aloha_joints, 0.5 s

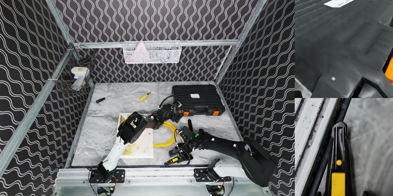R joints 40 75 29 -36 -31 -65, 91 -111 16, -26 47 -84, 94 33 -10, 44. L joints -46 135 80 35 8 3, 414 -161 52, 55 -77 -34, -81 -58 0, 92. Camera -121 56 902, 61 1 -79, -1 -100 -2
[-0.798, 2.360, 1.394, 0.619, 0.140, 0.045, 1.00, 0.704, 1.311, 0.503, -0.628, -0.546, -1.138, 0.48]

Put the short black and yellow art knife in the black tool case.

[-0.798, 2.360, 1.394, 0.619, 0.142, 0.045, 1.00, 0.700, 1.323, 0.490, -0.629, -0.548, -1.137, 0.48]
